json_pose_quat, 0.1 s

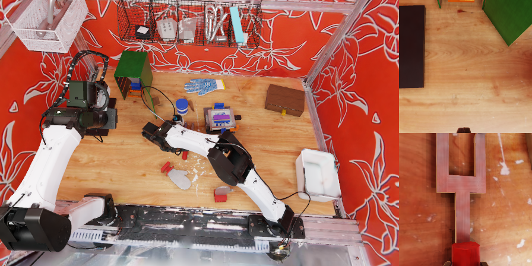R 312 52 25, 46 -29 -84, -4 -95 31, 21. L 295 310 217, 58 1 -82, 2 -100 0, 0. Camera -118 -13 857, 50 1 -86, 6 -100 2
{"right": {"position": [0.312, 0.052, 0.025], "rotation": [0.155, 0.958, 0.019, 0.239], "gripper": 0.021}, "left": {"position": [0.295, 0.310, 0.217], "rotation": [0.002, -0.953, -0.009, -0.302], "gripper": 0.000}}

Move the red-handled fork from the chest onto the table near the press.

{"right": {"position": [0.312, 0.051, 0.022], "rotation": [0.162, 0.957, 0.021, 0.241], "gripper": 0.014}, "left": {"position": [0.295, 0.310, 0.216]}}
